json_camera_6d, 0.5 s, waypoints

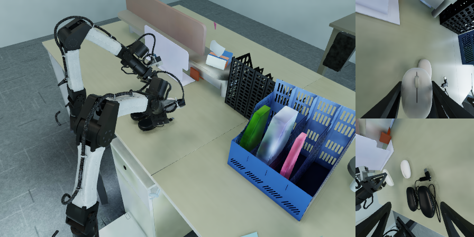R -74 -38 1222, 12 7 99, 20 98 -10, 93. L -110 -175 1437, 68 62 40, 45 8 -89, 55. Camera 911, 0 -75 -67
{"right": {"position": [-0.074, -0.038, 1.222], "rotation": [0.973, -0.209, -0.098, 0.200, 0.975, -0.097], "gripper": 0.093}, "left": {"position": [-0.110, -0.175, 1.437], "rotation": [0.583, -0.783, 0.217, 0.445, 0.084, -0.891], "gripper": 0.055}}

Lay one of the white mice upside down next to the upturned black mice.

{"right": {"position": [-0.019, -0.105, 1.239], "rotation": [0.994, -0.015, 0.104, -0.047, 0.820, 0.571], "gripper": 0.094}, "left": {"position": [-0.020, -0.174, 1.319], "rotation": [0.528, -0.661, 0.533, 0.135, -0.554, -0.821], "gripper": 0.015}}
